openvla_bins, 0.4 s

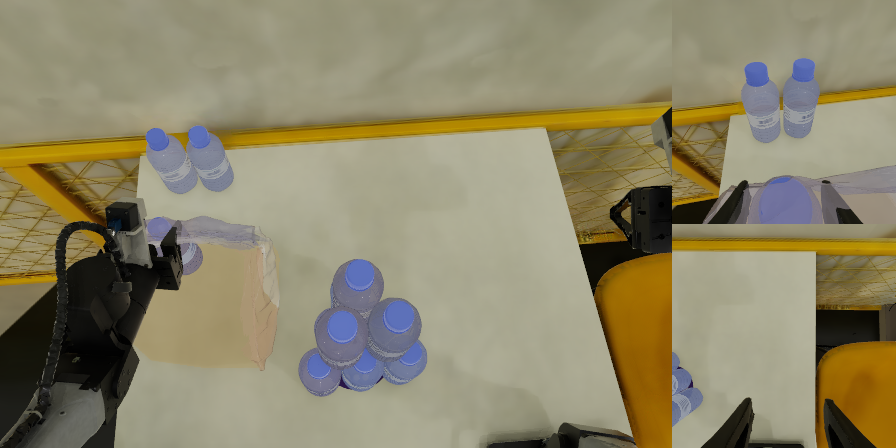R 351 -13 564, -3 -8 100, 100 -7 3, 51. L -262 5 728, 7 -71 70, 100 8 -3, 51. Camera 821, 0 -39 -92

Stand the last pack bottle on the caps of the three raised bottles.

128 128 128 128 128 128 142 127 128 128 129 127 128 0
